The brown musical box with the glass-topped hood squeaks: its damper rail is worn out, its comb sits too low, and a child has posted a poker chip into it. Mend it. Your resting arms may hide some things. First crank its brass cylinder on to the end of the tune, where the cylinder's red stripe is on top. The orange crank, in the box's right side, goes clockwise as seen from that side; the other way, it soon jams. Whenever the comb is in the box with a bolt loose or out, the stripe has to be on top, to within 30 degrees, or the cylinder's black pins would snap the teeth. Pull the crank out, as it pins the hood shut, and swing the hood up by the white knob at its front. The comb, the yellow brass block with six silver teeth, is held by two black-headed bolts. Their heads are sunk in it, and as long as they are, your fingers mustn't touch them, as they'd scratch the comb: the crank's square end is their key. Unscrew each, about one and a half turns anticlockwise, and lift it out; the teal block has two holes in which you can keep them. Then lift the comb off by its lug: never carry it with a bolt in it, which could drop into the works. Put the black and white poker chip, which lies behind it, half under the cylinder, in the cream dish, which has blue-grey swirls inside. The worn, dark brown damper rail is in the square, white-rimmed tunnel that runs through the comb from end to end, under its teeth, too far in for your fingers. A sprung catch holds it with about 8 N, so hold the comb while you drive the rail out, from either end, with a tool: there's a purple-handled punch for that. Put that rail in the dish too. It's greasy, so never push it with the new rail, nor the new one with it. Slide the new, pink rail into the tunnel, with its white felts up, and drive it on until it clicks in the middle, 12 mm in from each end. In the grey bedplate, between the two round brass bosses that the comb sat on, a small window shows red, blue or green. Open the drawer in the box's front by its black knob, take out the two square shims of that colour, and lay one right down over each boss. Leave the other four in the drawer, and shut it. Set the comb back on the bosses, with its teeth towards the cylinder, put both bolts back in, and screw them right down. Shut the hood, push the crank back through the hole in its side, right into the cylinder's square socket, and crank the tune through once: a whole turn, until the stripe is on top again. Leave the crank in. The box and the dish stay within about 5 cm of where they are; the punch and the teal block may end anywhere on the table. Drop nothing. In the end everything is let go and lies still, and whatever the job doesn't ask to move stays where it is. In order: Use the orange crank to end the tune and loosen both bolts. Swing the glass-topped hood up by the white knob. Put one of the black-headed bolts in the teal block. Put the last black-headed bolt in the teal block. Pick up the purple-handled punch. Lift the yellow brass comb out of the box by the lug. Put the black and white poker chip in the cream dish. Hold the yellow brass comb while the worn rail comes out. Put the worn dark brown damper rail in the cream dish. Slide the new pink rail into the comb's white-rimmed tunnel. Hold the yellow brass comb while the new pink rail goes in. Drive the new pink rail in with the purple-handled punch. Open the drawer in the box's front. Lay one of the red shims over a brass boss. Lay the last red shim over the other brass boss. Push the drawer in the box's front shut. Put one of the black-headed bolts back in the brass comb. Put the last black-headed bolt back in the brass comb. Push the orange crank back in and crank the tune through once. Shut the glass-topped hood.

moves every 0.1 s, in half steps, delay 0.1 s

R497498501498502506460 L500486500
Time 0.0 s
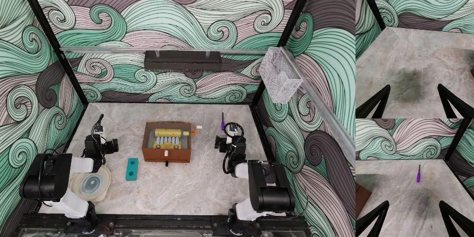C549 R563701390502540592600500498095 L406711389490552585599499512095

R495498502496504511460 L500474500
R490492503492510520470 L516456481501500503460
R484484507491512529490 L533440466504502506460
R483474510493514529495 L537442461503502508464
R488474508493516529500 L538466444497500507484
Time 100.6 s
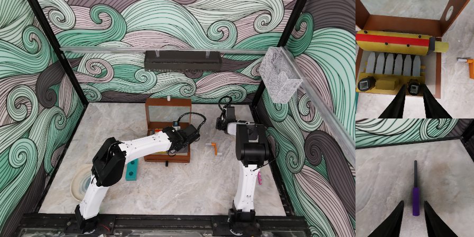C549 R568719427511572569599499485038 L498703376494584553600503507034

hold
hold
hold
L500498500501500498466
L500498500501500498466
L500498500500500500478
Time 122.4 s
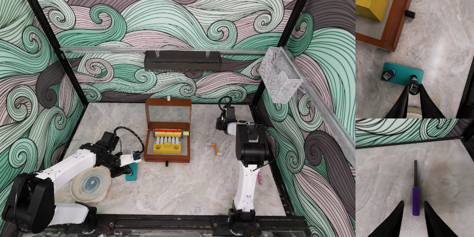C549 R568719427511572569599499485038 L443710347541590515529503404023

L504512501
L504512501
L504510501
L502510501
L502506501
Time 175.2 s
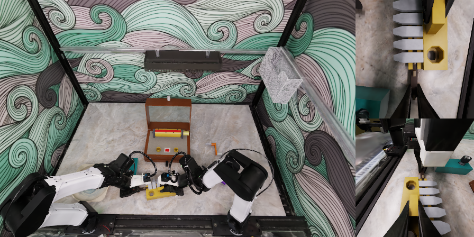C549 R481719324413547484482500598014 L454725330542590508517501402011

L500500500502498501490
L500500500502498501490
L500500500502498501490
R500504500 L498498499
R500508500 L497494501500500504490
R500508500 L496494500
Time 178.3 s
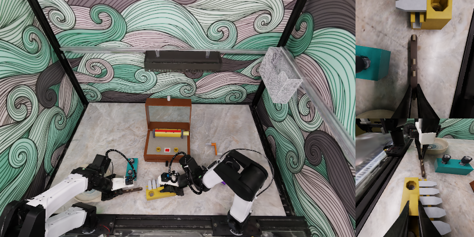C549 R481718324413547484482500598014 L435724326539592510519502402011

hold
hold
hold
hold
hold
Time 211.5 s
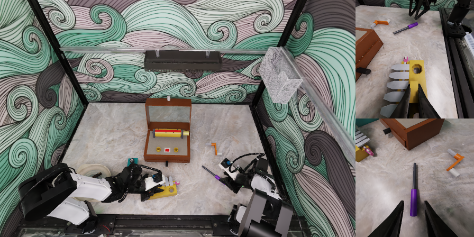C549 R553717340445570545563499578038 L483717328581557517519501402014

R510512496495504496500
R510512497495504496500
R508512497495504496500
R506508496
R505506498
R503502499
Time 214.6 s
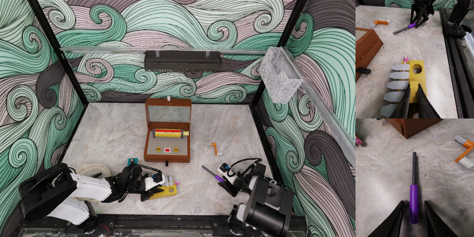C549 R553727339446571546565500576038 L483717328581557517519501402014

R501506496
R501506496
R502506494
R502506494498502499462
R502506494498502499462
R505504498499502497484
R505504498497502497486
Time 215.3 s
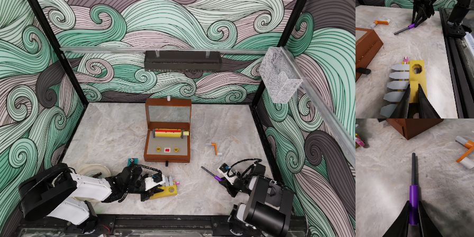C549 R553727339445570546565501576016 L483717328581557517519501402014

R505504498497502497486
R505504498499502497486
R505492498
R504480500
R498454499497492497490
R490430503498484499490
R474432507500468504490
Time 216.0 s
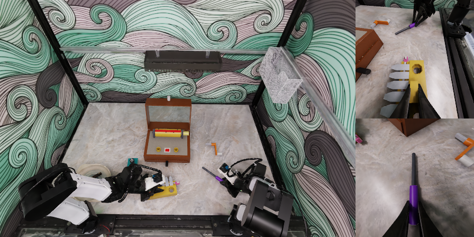C549 R555724339449574544564499577016 L483717328581557517519501402014

R457448504501456507490
R446472496498448510490
R444480495499446513490
R448478501504446512490
R450474506506446511490
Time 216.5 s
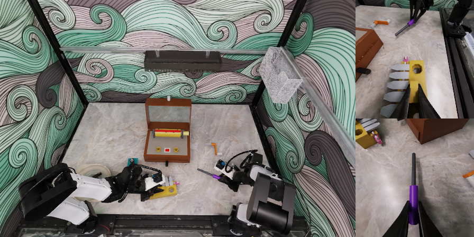C549 R550721339440576525540501592016 L483717328581557517519501402014

R449474508508446512490
R448474507506446513490
R448474505506446513490
R449474503503446514490
R450478501501448513490
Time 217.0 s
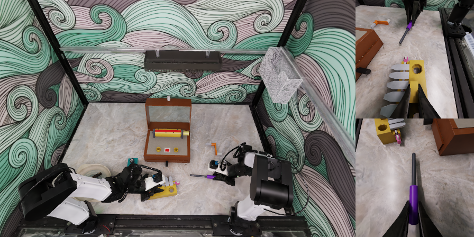C549 R543722341434575504506500600015 L483717328581557517519501402014

R451482498499448513490
R457492494499462513490
R465496490499478513490
R472498489497490512490
R474498494497496512490
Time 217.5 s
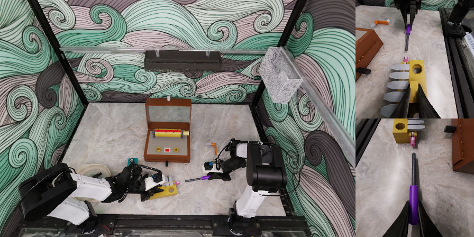C549 R539724341435575489483500599015 L483717328581557517519501402014

R474500496497498512490
R475500497497500512490
R475500499497500512490
R475502499498500510490
R479500498496500509490
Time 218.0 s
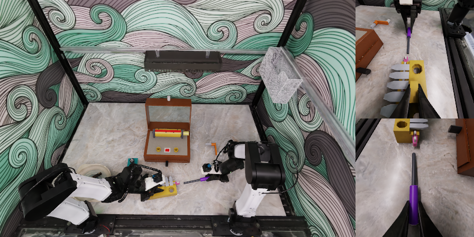C549 R536726340433573488482499598015 L483717328581557517519501402014

R484498498497502507490
R487496499496502505490
R490496498496502505490
R490494498
R490494498
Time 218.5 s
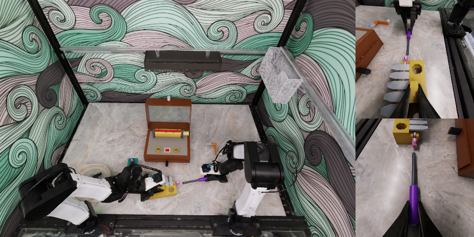C549 R536727340432573489482499598015 L483717328581557517519501402014

R490494498
R492496499
R494496500
R496496499
R496494499
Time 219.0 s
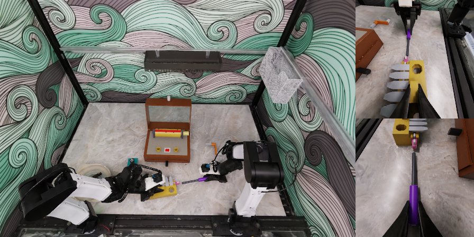C549 R535727340432572488482500598015 L483717328581557517519501402014

R498494499
R498494499
R498494499
R498494499
R498496499
R498496499
R497496501
R497496501
R499496502
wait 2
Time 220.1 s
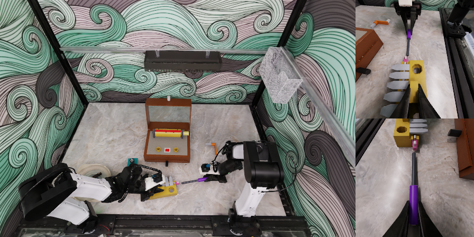C549 R534726339431571487483501598015 L483717328581557517519501402014

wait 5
R496498500501500503490
R493496501
R491496501
R491496501
R485496500501502503490
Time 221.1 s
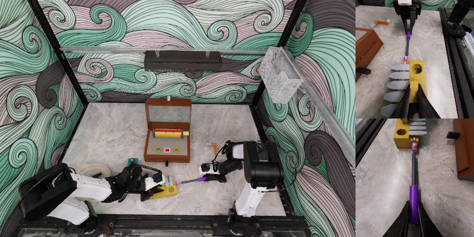C549 R534726340430571487482500598015 L483717328581557517519501402014

R480496501
R484496502
R485498500
R484498498
R483498500
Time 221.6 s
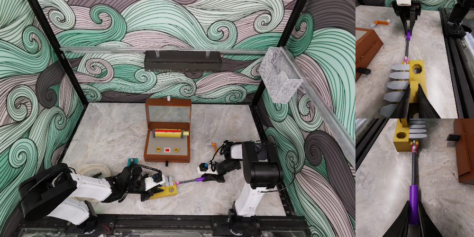C549 R531726339430570487482501598015 L483717328581557517519501402014

R480498496
R480498496
R482498497
R486498499
R490498498
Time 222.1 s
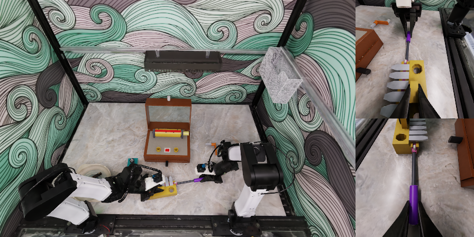C549 R529726339431571487483501598015 L483717328581557517519501402014

R492496499
R494496500
R493496501
R493496501
R493496501
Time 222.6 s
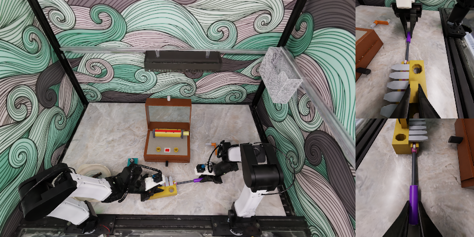C549 R528726339430571488483500599015 L483717328581557517519501402014

R496496500
R497498501
hold
hold
hold
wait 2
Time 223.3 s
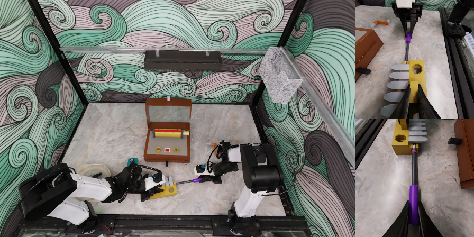C549 R528726339430571488483500599015 L483717328581557517519501402014

R497498501
R496498500
R496498500
R489498500
R487500499
R488500497
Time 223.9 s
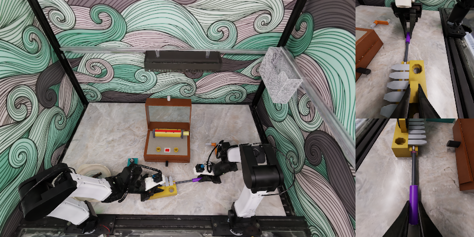C549 R526725339429569488483500599015 L483717328581557517519501402014

R490502498
R490502498
R490504498
R494502500
hold
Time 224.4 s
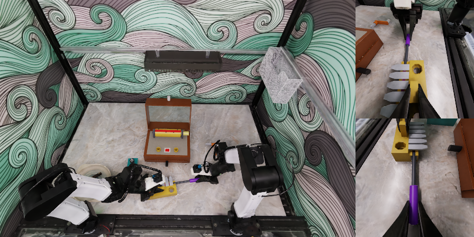C549 R523725338429569488483500599015 L483717328581557517519501402014

hold
hold
hold
hold
R502504501
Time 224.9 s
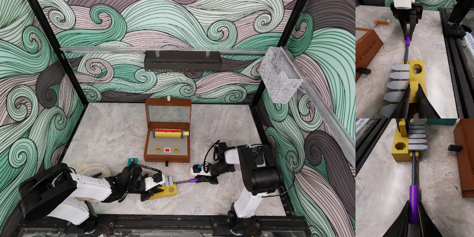C549 R523725338429569488484500599015 L483717328581557517519501402014

R502504501
R502504501
R502504501
R503504499
R503504499
R503504499
R506504500 L499500497
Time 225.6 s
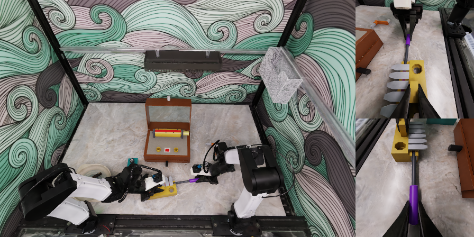C549 R523725338429570488484500599015 L483717328581557517519501402014

R508504501 L499498497
R523502503501500496490
R538502507
R546482508
R553464508
R555456507499510497490
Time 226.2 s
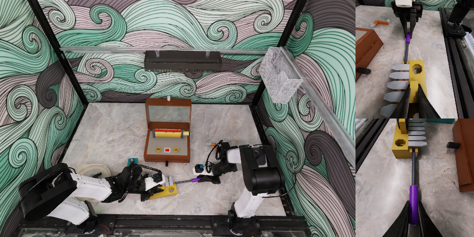C549 R528723339429570490485499599015 L483717328581557517519502402014

R561456499497522497490
R561472488495536496490 L499488497
R557488482491542496490 L499478497
R553500480488546497490 L500450500
R552502488490550498490 L504422501
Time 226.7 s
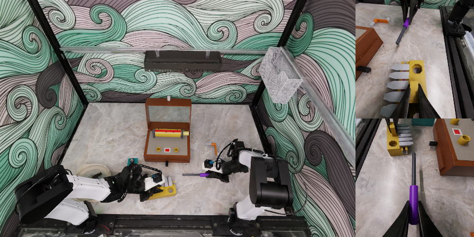C549 R537717340429570507506496600015 L482717327578560516520500402014

R553502497493552497490 L498398510503500493490
R551500501494550498490 L498378521508500486490
R540502503494538498490 L510382528513502479490
R538504502494536498490 L497390540514502475490
R538504502494536498490 L481400542515504474490
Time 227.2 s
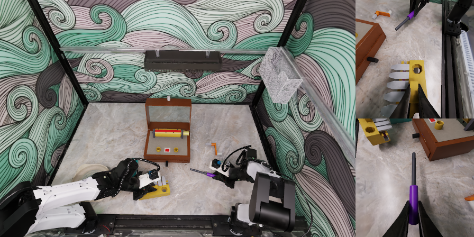C549 R543716339433570524533498595015 L475709327572568515524496403014

R540504501494538498490 L473402545517504473490
R542504502495538496490 L471398546523508470490
R543506500495538496490 L471400546525512469490
R545506501495538496490 L467404549527514470490
R540516501494534498490 L464408548526514472490
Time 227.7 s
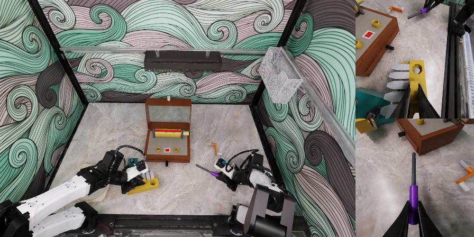C549 R549716340439570539553499585015 L459705333570569519533492406014

R536526501494530498490 L462410547528516473490
R532532502495526496490 L462412547530518473490
R526524504498518495490 L460416546531518476490
R525512508500512494490 L458422546530518478490
R522504509500510494490 L461424545530516478490
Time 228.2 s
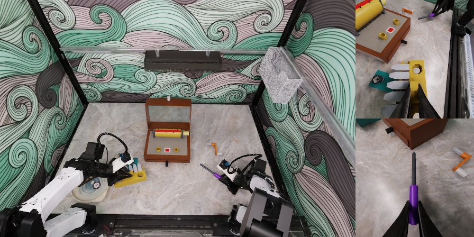C549 R551719339444570544563501578015 L445700340571567520536490407014

R519506506500508494490 L478430539532518478490
R518506503498506495490 L484436535532516478490
R516506502498506495490 L488438534532514478490
R514506501498504495490 L484440539530510480490
R508504501 L487440542532508480490
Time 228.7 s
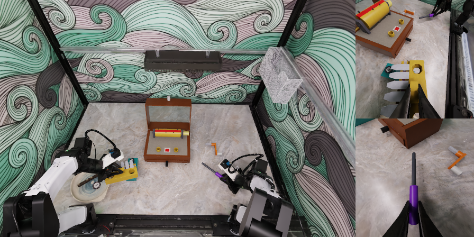C549 R553719340446571546565500576015 L437698342573566519533490406014

R506502500 L493442540532508480490
L497444540530506480490
L498446538527506481490
L497446540527504481490
L496446542529502481490
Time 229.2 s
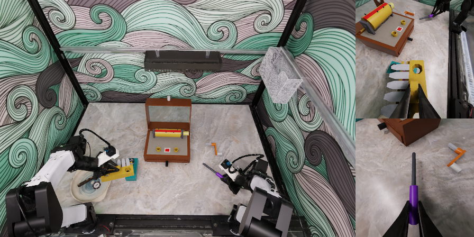C549 R554720340447572546566500575015 L433696344573565518531491405014

L497448540529502481490
L502450538527502481490
L507452537526502483490
L509452536526500483490
L509452536526500483490
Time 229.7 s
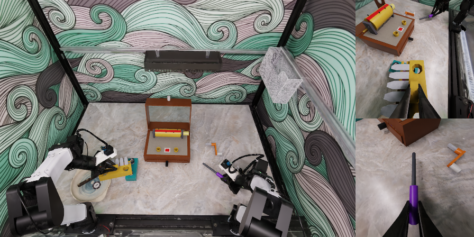C549 R554720340447572546565499576015 L432696344574565518530492405014

L509452536526500483490
L509452536526500483490
L510456534525500482490
L511464526519500484490
L510474517514500486490
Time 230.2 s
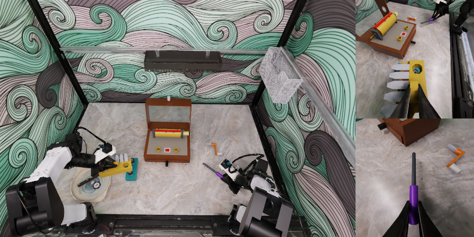C549 R554720340447572546565500576015 L432692348576561523530498405014

L507482509508500490490
L505488504505500493490
L504492501
hold
hold
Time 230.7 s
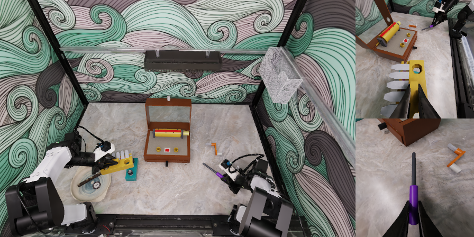C549 R554720340447572546565500576015 L433690349579556525530500405014

hold
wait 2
R500504500
R500506500
R500514500
R499522502
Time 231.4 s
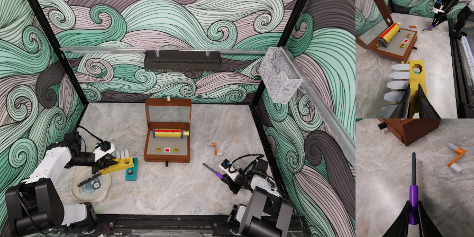C549 R554720340447572545565501576015 L433690349579556525530500405014

R499526502
R496530499
R496528499
R498526499
R498518499
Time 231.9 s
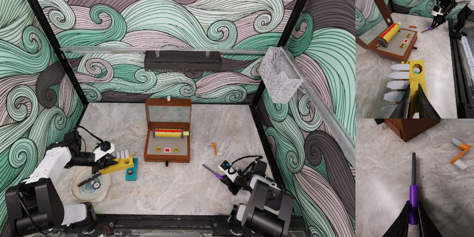C549 R554725340447572545565501576015 L433690349579556525530500405014

R498512499
R496506499503500499520
R495506496502500501520
R494508493499500502517
R494508493
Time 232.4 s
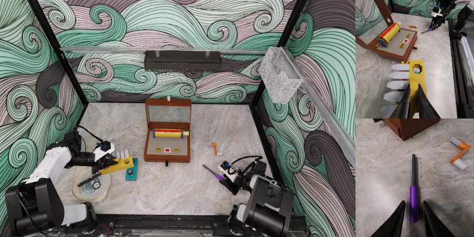C549 R554725341448572546565499576034 L433690349579556525530500405014

R494506493
R497504497
hold
hold
R498488499
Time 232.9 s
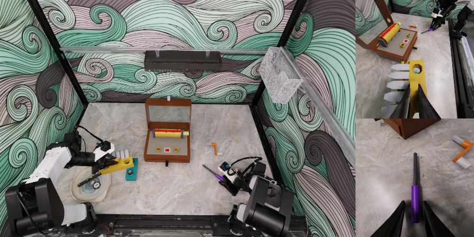C549 R554726340447572546565500576034 L433690349579556525530500405014

R498476499
R488446502500504500500
R480418507500506500500
R455428514494518498500
R436460513485528500500
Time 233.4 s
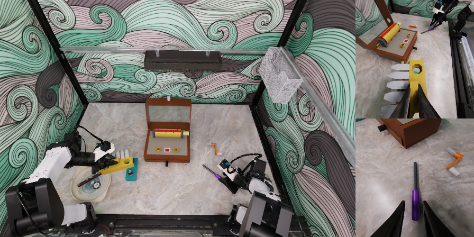C549 R550716342448569550565494576034 L433690349579556525530500405014

R430490509478540502500
R441506519477552499500
R449504536482562497500
R454496551490566494500
R455490559496568494500
